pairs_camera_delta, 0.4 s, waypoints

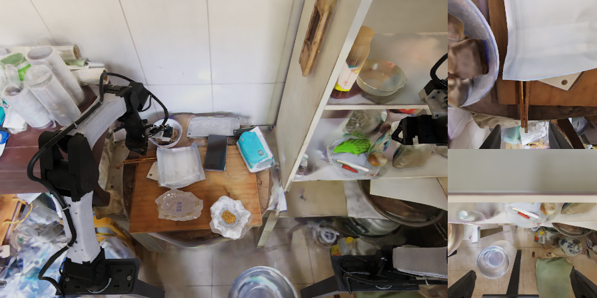R 478 -33 651, 1 11 99, 100 0 -1, 92. L -280 -7 908, 1 56 83, 10 82 -56, 45. Camera 842, -2 -55 -84

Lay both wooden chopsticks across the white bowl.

L: position x=+1 y=+46 z=+67 rotation rx=+0.0 ry=-0.1 rz=+0.1 grip=-14
